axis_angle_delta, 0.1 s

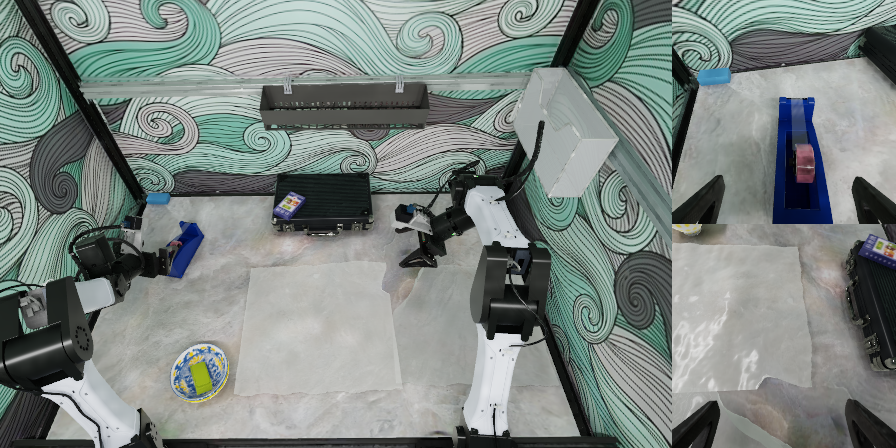R 416 -210 166, 4 73 -68, 100 -1 5, 92. L 463 407 109, 87 -17 -47, -20 -98 -1, 92. Camera -131 -61 896, 65 1 -76, 0 -100 -1

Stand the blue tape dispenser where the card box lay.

right position: 0.0 -0.1 0.0; rotation: -0.23 -0.91 -0.35 0.1; gripper: 9.3
left position: -2.3 0.7 2.1; rotation: 0.97 0.24 0.03 2.5; gripper: 9.3
